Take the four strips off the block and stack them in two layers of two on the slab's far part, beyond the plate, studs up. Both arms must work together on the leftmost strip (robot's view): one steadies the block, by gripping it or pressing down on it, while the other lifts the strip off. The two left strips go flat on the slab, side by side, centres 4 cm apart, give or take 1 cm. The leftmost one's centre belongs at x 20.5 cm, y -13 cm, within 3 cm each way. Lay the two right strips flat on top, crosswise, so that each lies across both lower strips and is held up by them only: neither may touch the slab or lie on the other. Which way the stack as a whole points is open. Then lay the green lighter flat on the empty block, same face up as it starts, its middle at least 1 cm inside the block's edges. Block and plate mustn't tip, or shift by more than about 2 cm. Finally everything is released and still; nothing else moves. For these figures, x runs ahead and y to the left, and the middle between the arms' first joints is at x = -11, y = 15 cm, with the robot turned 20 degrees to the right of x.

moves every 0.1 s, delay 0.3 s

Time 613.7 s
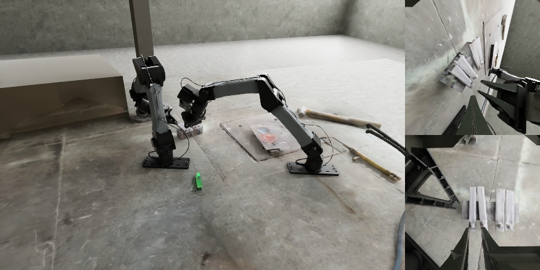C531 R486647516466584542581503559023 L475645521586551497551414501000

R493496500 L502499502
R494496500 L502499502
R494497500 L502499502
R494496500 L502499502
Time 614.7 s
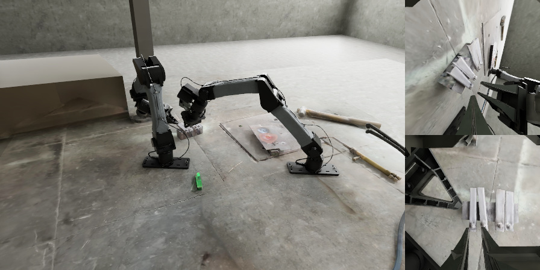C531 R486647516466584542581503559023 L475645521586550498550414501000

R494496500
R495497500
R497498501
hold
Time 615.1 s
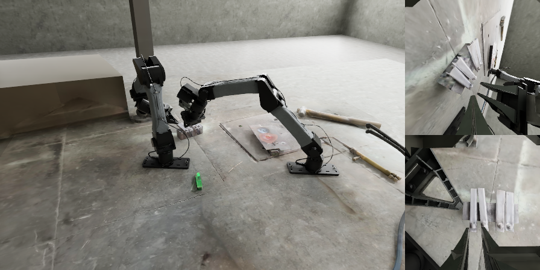C531 R485646516466584542581503559023 L475645521587550499550413501000

hold
hold
R501505496499502499500 L502507500500502500500
R502510491499504498500 L504514499500505500500
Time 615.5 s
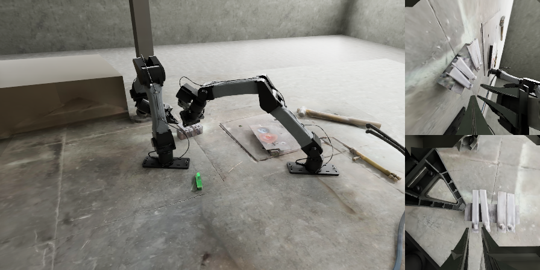C531 R484646516465583543580503559023 L475645521587550499550413500000

R502513492498504497500 L504518498499505499500
R501514494498503498500 L503517497498503499500
R500508499 L501516496
R500503502 L501515496
L499515494498502502500
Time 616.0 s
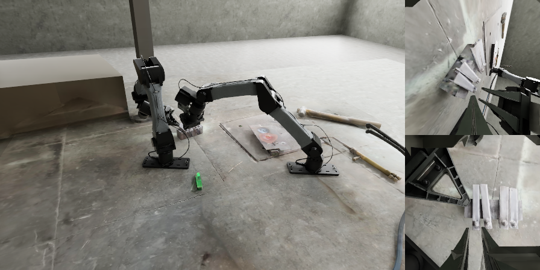C531 R485649514469585543581500558023 L476649522587550496550413497000

L498514491497504503500
L496514488496505505500
L494515486495507506500
L495515486495507506500
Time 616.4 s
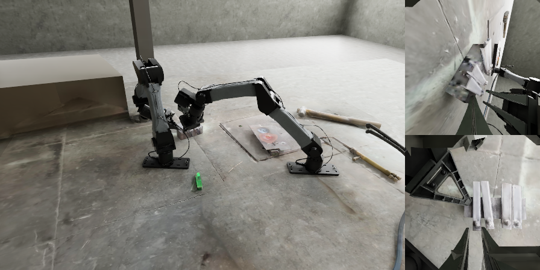C531 R485650513470585543582500558023 L476653522587550495550413497000

L495514486495506505500
L495513486495506506500
L495513486495506506500
L495513486495506506500
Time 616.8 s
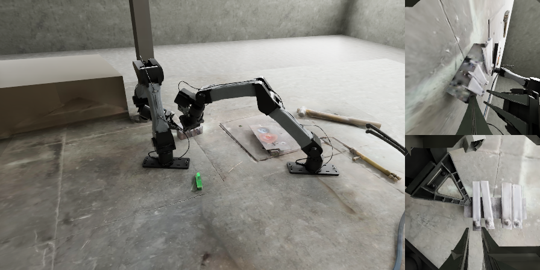C531 R485650513470585543582500557023 L476654522587550495550413497000

L495513486495506506500
L495513486495506506500
L495513486495506506500
R501503501500500499500 L495513486495506506500
R501507502 L495513486495506506500
R502509502500500498500 L495513486495506506500
R502510500 L495513486495506506500
R503511499500500497500 L495513486495506506500
R503512499499500497500 L495513486495506506500
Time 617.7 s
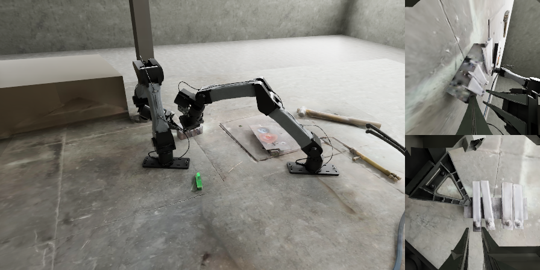C531 R485651514470585543582501557023 L476654522587550495550413497000

R503510500 L495513486495506506500
R502506499 L495513486495506506500
R502502499 L495513486495506506500
L495513486495506506500
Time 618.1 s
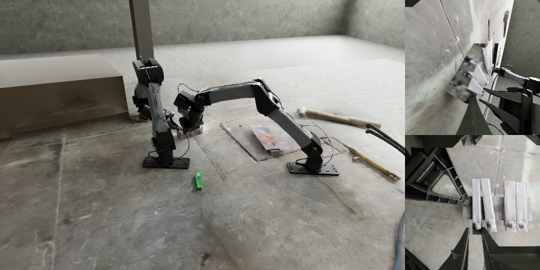C531 R485654514471586543582499557023 L476654522587550495550413497000

L495514486495506506500
L495514486495506506500
R502500499 L495513486495506506500
L495513486495506506500
L495513486495506506500
L495513486495506506500
L495513486495506506500
L495513486495506506500
L495513486495506506500
L495513486495506506500
R501499499500500500476 L495513486495506506500
R500499499500500500476 L495513486495506506500
R500499499500500500485 L495513486495506506500
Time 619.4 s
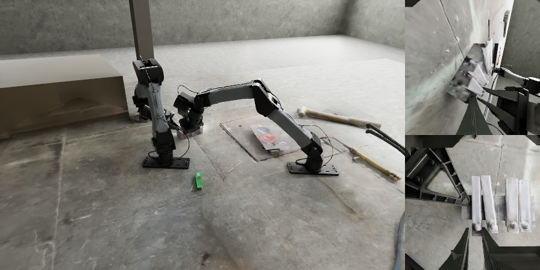C531 R485655514472586543582499557023 L476654522587550495550413497000

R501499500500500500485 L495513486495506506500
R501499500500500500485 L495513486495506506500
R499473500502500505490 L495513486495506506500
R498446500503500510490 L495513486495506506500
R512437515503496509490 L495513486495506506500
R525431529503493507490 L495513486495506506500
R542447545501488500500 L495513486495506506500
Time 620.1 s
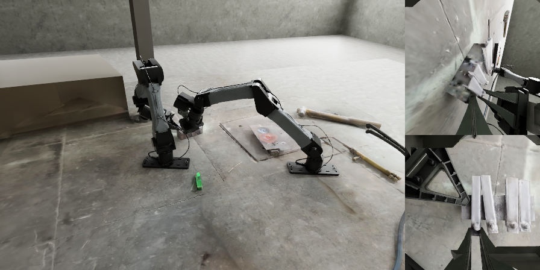C531 R485655514472586543582499557015 L476654522587550495550413497000

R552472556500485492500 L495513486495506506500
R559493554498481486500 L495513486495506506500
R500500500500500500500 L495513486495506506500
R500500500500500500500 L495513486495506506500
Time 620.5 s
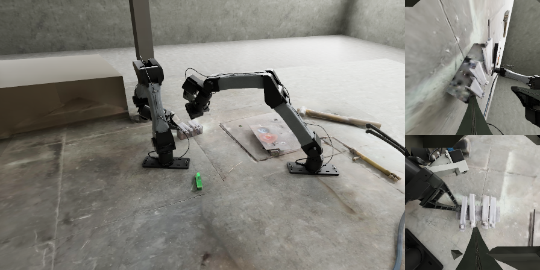C531 R493638524466584543580502559000 L476654522587550495550413497000

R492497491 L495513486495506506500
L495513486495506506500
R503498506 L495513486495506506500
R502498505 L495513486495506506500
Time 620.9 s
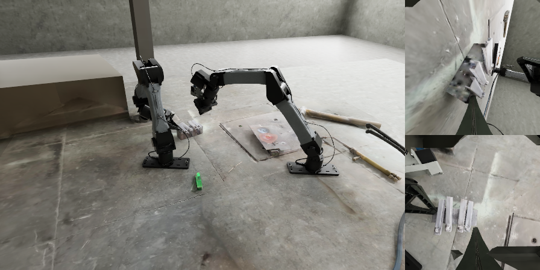C531 R501638532471587541579497562000 L476654522587550495550413497000

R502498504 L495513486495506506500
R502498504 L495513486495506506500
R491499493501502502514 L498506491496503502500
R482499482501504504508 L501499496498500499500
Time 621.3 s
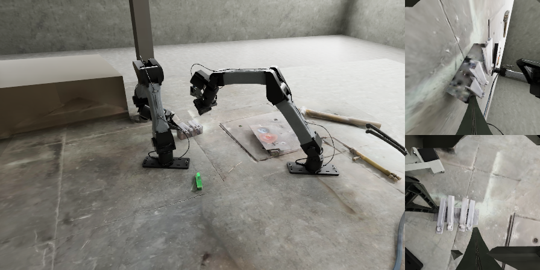C531 R501639532471587540578498562000 L476654522587550495550413497000

R474500475501506506510 L500494496
R466502467502506507500 L499489494
R465504466502507507511 L498483494
R467505470502509508508 L495480496
R474510479502508506506 L494490499503500503500
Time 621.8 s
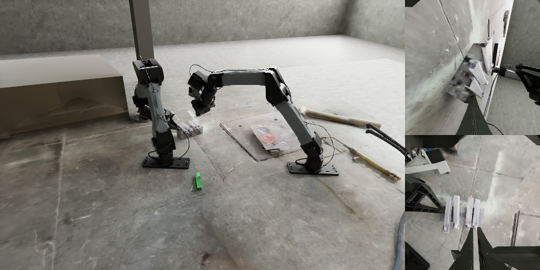C531 R497638527470586542580500559011 L477653521587549495549413498000

R480514486501507503500 L494502502504500504500
R488518495501506500500 L494510503503500503500
R493521499501504498500 L494513501501500503500
R498519499501503498500 L494514496499501503500
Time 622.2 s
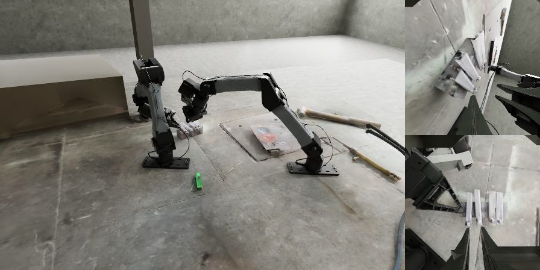C531 R487641516467584544583503556021 L478650520588547493547412499000

R498515499500501498500 L494516492497503504500
R497509498 L493516488496504505500
R497508498 L492516486495506506500
R497506498 L492514485495505506500
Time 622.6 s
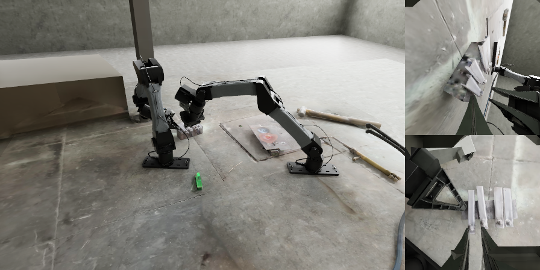C531 R486647516471585544585502552022 L477653521587550494549413496000

R497503498 L493513486495505505500
R497502498 L493513486495505505500
R497502498 L493513486495505505500
R497502498 L493513486495505505500
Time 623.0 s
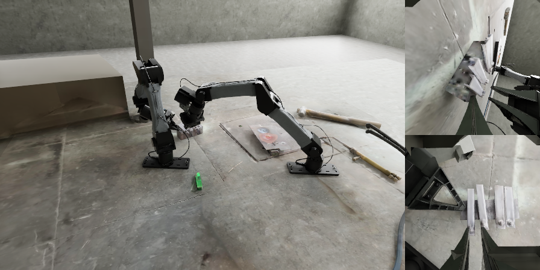C531 R486648516472585544585501552022 L476654521586550494550413496000

R497502498 L493513486495505505500
R497502499 L493513486495505505500
R498500500 L493513486495505505500
R498499500 L493513486495505505500
R498498501 L493513486495505505500
R498498500 L493513486495505505500
R498498500 L493513486495505506500
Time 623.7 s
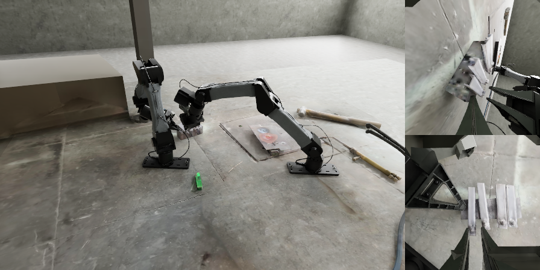C531 R486649515472585544585501552022 L476654521586550494550413496000

R498498500 L493513486495505506500
R498499500 L493513486495505505500
R498499500 L493513486495505505500
R498498500 L493513486495505506500
R498498500 L493513486495505506500
R498498500 L493513486495505505500
R498499500 L493513486495505505500
R498499500 L493513486495505505500
R498499501 L493513486495505506500
R498499500 L493513486495505506500
L493513486495505505500
L493513486495505505500
L493513486495505506500
R496500500499501503500 L493513486495505506500
R493500500497501505500 L493513486495505505500
R495501500497501504500 L493513486495505505500
R498502499497500502500 L493513486495505506500
R498504500497500501500 L493513486495505506500
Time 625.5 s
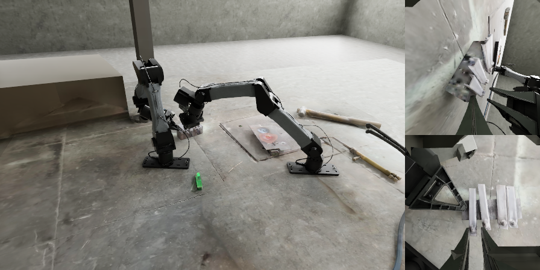C531 R485649515471585545586502552022 L476654521586550494550413496000

R499505500 L493513486495505505500
R499505500 L493513486495505505500
R500503500 L493513486495505506500
R500503500 L493513486495505506500
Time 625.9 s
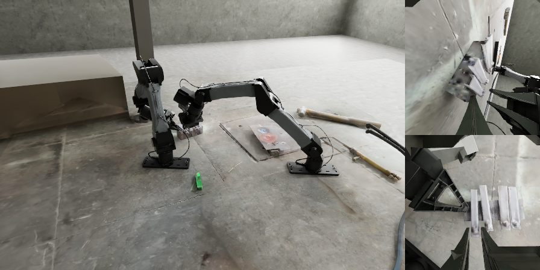C531 R484649515470584544586504551022 L476654521586550494550413496000

R500503500 L493513486495505505500
R500503500 L493513486495505505500
R500503500 L493513486495505506500
R500503501 L493513486495505506500
R501503501 L493513486495505505500
R501502501 L493513486495505505500
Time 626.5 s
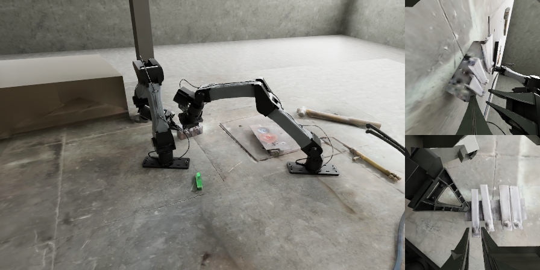C531 R484649515469585543586505551022 L476654521586550494550413496000

R501502501 L493513486495505506500
R501502501 L493513486495505506500
R501502501 L493513486495505505500
R501502501 L493513486495505505500
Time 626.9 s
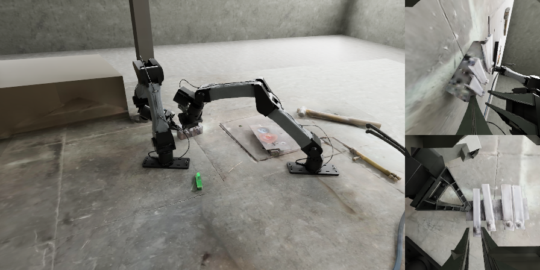C531 R483649514468585542585506552022 L476654521586550494550413496000

R501502501 L493513486495505506500
R501501501 L493513486495505506500
R501501501 L493513486495505505500
R501501501 L493513486495505505500
L493513486495505506500
L493513486495505506500
L493513486495505505500
L493513486495505505500
R502502500500500499505 L493513486495505506500
R503502500500499498505 L493513486495505506500
R503504500 L493513486495505506500
R503507499 L493513486495505506500
R503509500500499497500 L493513486495505505500
R504512499500499496500 L493513486495505505500
R504514499499499496500 L493513486495505506500
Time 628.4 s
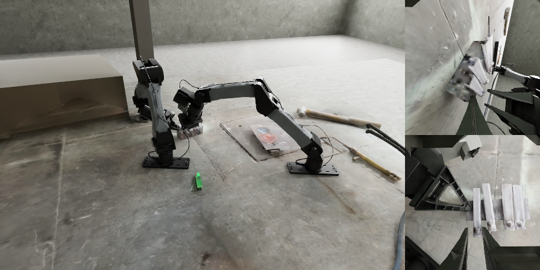C531 R483650514468585542585506552026 L476654521586550494550413496000

R504512499500499496500 L493513486495505506500
R503508499500499497500 L493513486495505505500
R503505500 L493513486495505505500
R503504500 L493513486495505506500
R503503500 L493513486495505506500
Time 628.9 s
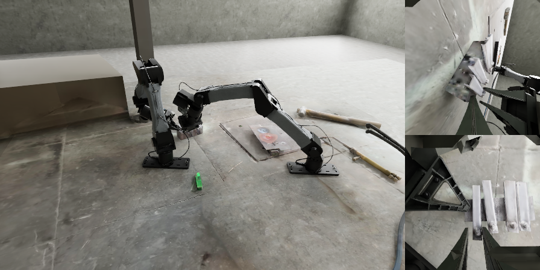C531 R484653514470586542585505552026 L476654521586550494550413496000

R503503500 L493513486495505505500
R503503500 L493513486495505505500
R503503500 L493513486495505506500
R503503500 L493513486495505506500
R503502500 L493513486495505505500
R503503499 L493513486495505505500
R503502500 L493513486495505506500
R503503499 L493513486495505506500
R503503500 L493513486495505506500
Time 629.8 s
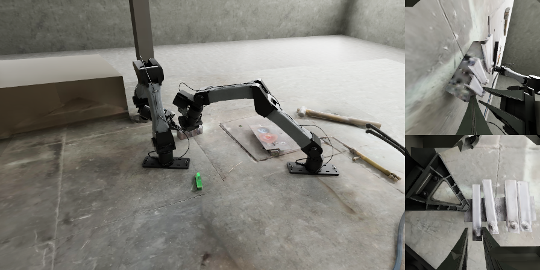C531 R484653514470586542585504552026 L476654521586550494550413496000

R503503500 L493513486495505505500
R503503499 L493513486495505505500
R503502500 L493513486495505506500
R503503500 L493513486495505506500
R503502499 L493513486495505505500
R503503500 L493513486495505506500
R503503500 L493513486495505506500
R503503500 L493513486495505505500
R503502500 L493513486495505505500
R503503499 L493513486495505506500
R503502500 L493513486495505506500
R503502500 L493513486495505506500
R505505500500501498500 L493513486495505505500
R507507500500502497500 L493513486495505505500
R507507500500502497500 L493513486495505506500
R506506500500502497500 L493513486495505506500
R505505500500502497500 L493513486495505505500
R505505501 L493513486495505506500
R502502502 L493513486495505506500
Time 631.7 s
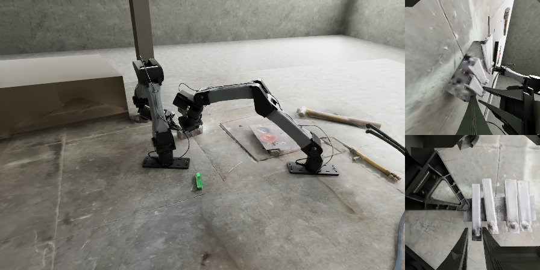C531 R484653514471586541585504552026 L476654521586550494550413496000

R501498502 L493513486495505505500
R501498502 L493513486495505506500
R501498502 L493513486495505506500
R501498502 L493513486495505505500
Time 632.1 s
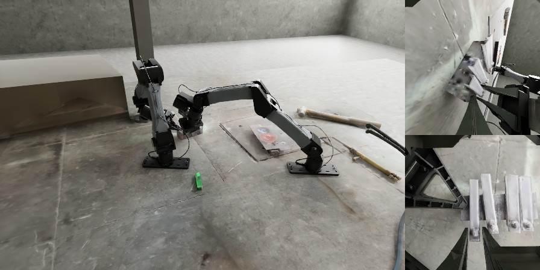C531 R485655514473587541585502552026 L476654521586550494550413496000

R501498502 L493513486495505506500
R501498502 L493513486495505506500
R501498503 L493513486495505506500
R501498502 L493513486495505505500
R501498502 L493513486495505506500
R501498502 L493513486495505506500
R501498502 L493513486495505505500
R501498502 L493513486495505506500
R501498502 L493513486495505506500
R501498502 L493513486495505505500
R501498502 L493513486495505506500
R500498502 L493513486495505506500
R500498502 L493513486495505506500
R500498502 L493513486495505506500
R500498501 L493513486495505505500
R500498501 L493513486495505506500
R500498501500501501473 L493513486495505506500
R500498501500501501473 L493513486495505506500
R500498501500500501485 L493513486495505505500
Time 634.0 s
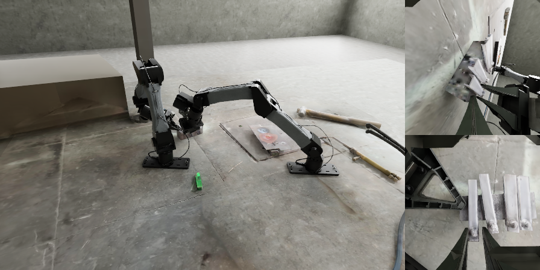C531 R485655514474587541586502551026 L476654521586550494550413496000

R500498500500500501485 L493513486495505506500
R500498500500500500485 L493513486495505506500
L493513486495505506500
R500498501 L493513486495505506500
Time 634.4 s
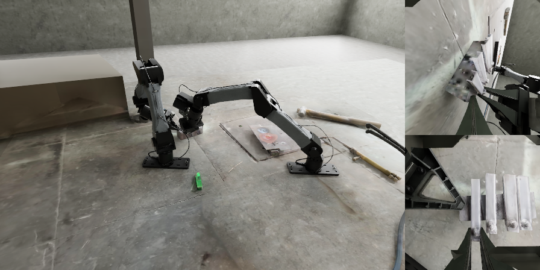C531 R485655514474587541586502551015 L476654521586550494550413496000

R498491501501500502490 L493513486495505505500
R498485501501500503490 L493513486495505505500
R497479501502500505490 L493513486495505506500
R497472501502500506490 L493513486495505506500
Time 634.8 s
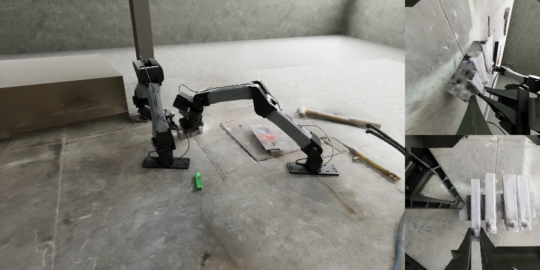C531 R486655514474587541586501551015 L476654521586550494550413496000

R497463501502500508490 L493513486495505505500
R496453501503500509490 L493513486495505506500
R496454501503500509490 L493513486495505506500
R496456501503500509490 L493513486495505506500
R496460502503500508490 L493513486495505506500
R497463502502500508490 L493513486495505506500
R497465501502500507490 L493513486495505505500
R497465501502500507490 L493513486495505506500
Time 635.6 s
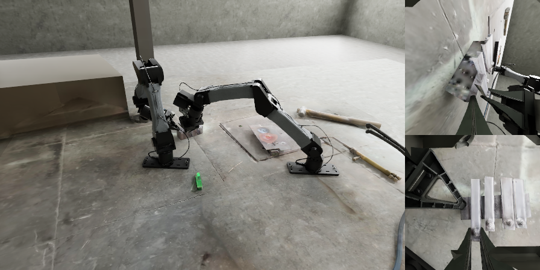C531 R485653514473587542586503551015 L476654521587550494550413496000

R497465501502500507490 L493513486495505506500
R497465501502500507490 L493513486495505506500
R497465501502500507490 L493513486495505506500
R497467501502500507490 L493513486495505506500
R497475501502500506490 L493513486495505506500
R498488501501500503490 L493513486495505506500
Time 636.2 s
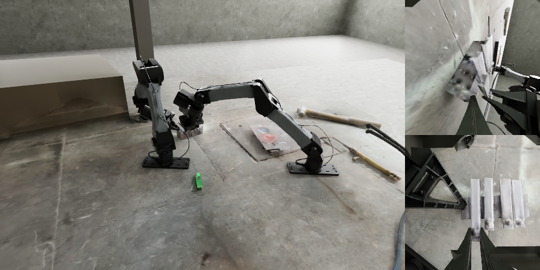C531 R485651514472586542586503551015 L476654521587550494550413496000

L493513486495505506500
R499503501 L493513486495505505500
R499503501 L493513486495505506500
R499503500 L493513486495505506500
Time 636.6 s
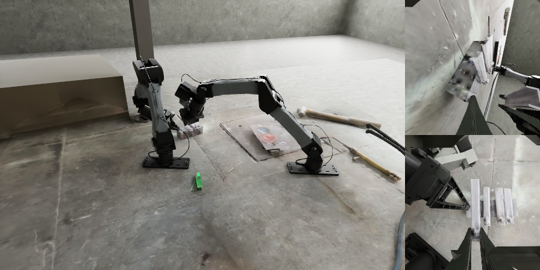C531 R485643514467584543586507551015 L476654521587550494550413496000

R498503501 L493513486495505506500
R499503501 L493513486495505506500
R499503501 L493513486495505506500
R499503501 L493513486495505506500
R499503501 L493513486495505505500
R499503501 L493513486495505506500
R499503501 L493513486495505506500
R499503500 L493513486495505506500
R499503500 L493513486495505506500
R511492513500497499490 L493513486495505506500
R524480526500493498490 L493513486495505506500
R541482542500488493490 L493513486495505506500
R552487553499484489490 L493513486495505506500
R557499553498481485490 L493513486495505505500
R558511546496477482490 L493513486495505506500
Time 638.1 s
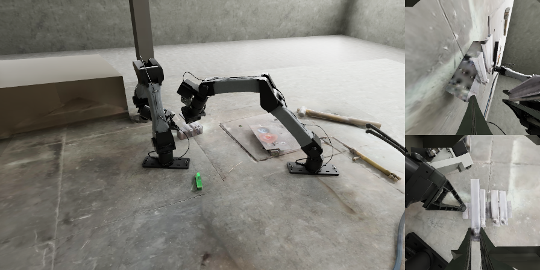C531 R488640519467584543585507552015 L476654521587550494550413496000

R559515538495474483490 L493513486495505506500
R559512533495473486490 L493513486495505506500
R563507528494472489490 L493513486495505506500
R564504526494472491490 L493513486495505506500
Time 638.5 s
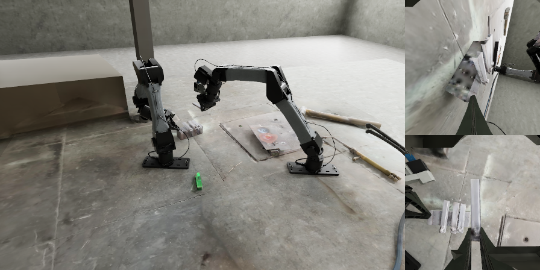C531 R507636540473588539579497561015 L476654521587550494550413496000

R566504522494471493490 L493513486495505506500
R566506518493470494490 L493513486495505506500
R567508511493469497490 L493513486495505506500
R567507508494469500490 L493513486495505506500
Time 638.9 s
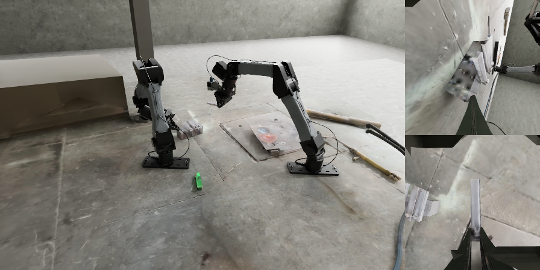C531 R530637554477593530565492575015 L476654521587550494550413496000

R568506502495468503490 L493513486495505506500
R567504500497468505490 L493513486495505506500
R566505494499468507490 L493513486495505506500
R565505490500468510490 L493513486495505506500
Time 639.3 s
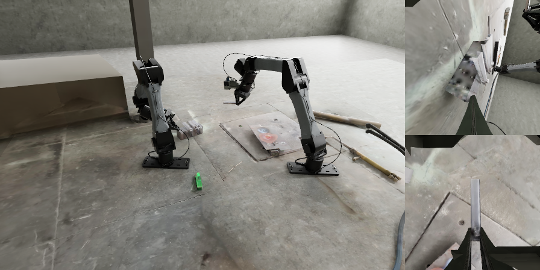C531 R555638563476595520547494588015 L476654521587550494550413496000

R559507485502469511490 L493513486495505506500
R554508485503471513490 L493513486495505506500
R536519485503475512490 L493513486495505506500
R521530486502479511490 L493513486495505506500
